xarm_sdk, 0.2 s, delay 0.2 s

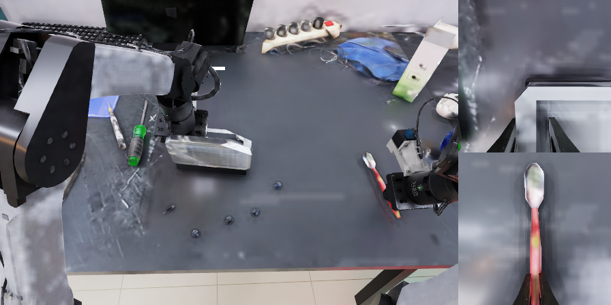R 273 -345 24, 44 9 -90, 10 -99 -5, 9. L 406 79 41, 29 0 -96, -11 -99 -3, 33. Camera -65 0 571, 64 -3 -77, -2 -100 2
right.set_servo_cartesian([273.1, -344.7, 23.5, -176.9, -26.3, 4.3])
right.set_gripper_position(86)
left.set_servo_cartesian([406.4, 78.8, 41.2, -178.3, -16.6, -6.5])
left.set_gripper_position(307)

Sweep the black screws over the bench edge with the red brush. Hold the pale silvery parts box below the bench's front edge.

right.set_servo_cartesian([285.9, -353.5, 55.6, -179.9, -29.6, 5.8])
right.set_gripper_position(0)
left.set_servo_cartesian([416.3, 74.9, 75.7, -179.4, -19.6, -6.6])
left.set_gripper_position(0)
